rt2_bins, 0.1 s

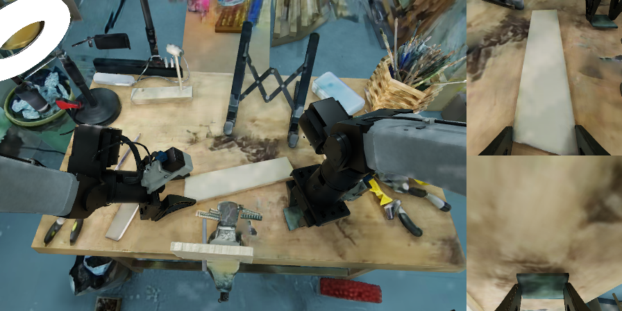R 238 -148 17, -9 22 -97, -95 -31 2, 41. L 296 67 14, 18 -82 -54, -97 -22 2, 58. Camera 54 -4 570, 49 -4 -87, -4 -100 2

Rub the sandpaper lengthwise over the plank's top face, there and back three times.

0 128 128 128 128 128 128 28 128 128 128 128 128 128 130
